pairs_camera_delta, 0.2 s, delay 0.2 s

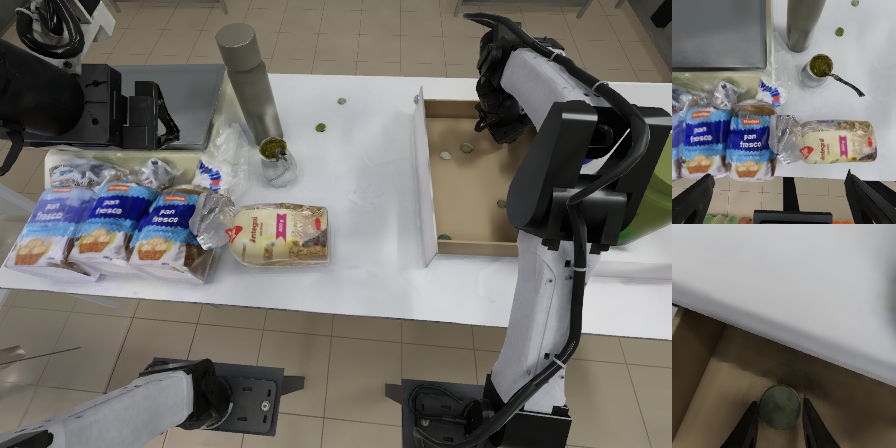R 367 -195 655, 56 19 80, 31 85 -42, 29. L -232 -103 342, 6 -3 100, 100 3 -6, 92. Camera 566, -3 -44 -90

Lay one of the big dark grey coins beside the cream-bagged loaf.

R: position x=+6 y=-3 z=-4 rotation rx=+0.5 ry=+2.1 rz=-0.5 grip=-4 | L: position x=+0 y=+0 z=+0 rotation rx=+0.1 ry=+0.0 rz=+0.0
